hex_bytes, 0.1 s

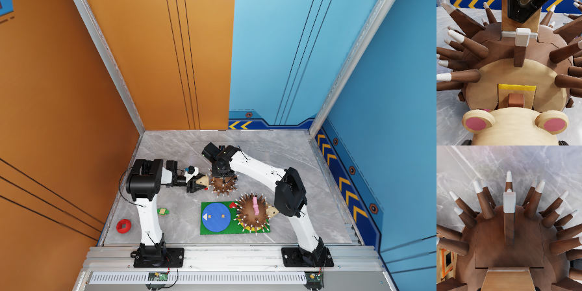R 16 767 470, -1 94 35, 100 0 5, 31. L -80 844 465, 98 19 8, 8 -3 -100, 60. Camera 884, 0 76 65, 100 1 0

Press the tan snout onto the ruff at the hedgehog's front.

800800800800800800FFF7FD802804800800800CDB
